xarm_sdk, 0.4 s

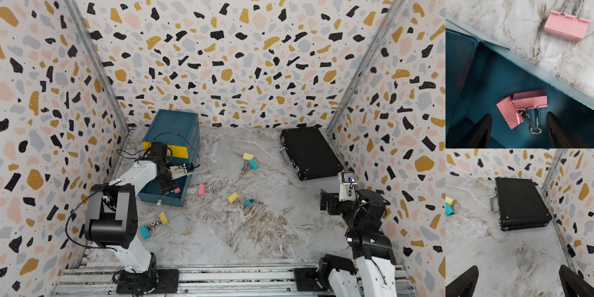R 233 -346 210, 88 -14 -46, -7 -98 16, 89. L 364 260 73, 34 -18 -92, -90 -34 -27, 60. Camera -147 76 874, 66 -3 -75, -1 -100 3
right.set_servo_cartesian([233.3, -346.5, 209.9, 160.5, -60.5, 13.2])
right.set_gripper_position(850)
left.set_servo_cartesian([364.0, 259.7, 72.6, -163.8, -16.0, -74.2])
left.set_gripper_position(575)

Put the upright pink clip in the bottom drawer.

right.set_servo_cartesian([233.4, -346.3, 210.1, 160.6, -60.6, 13.1])
left.set_servo_cartesian([344.7, 257.7, 87.5, -169.3, -13.4, -72.8])
left.set_gripper_position(579)
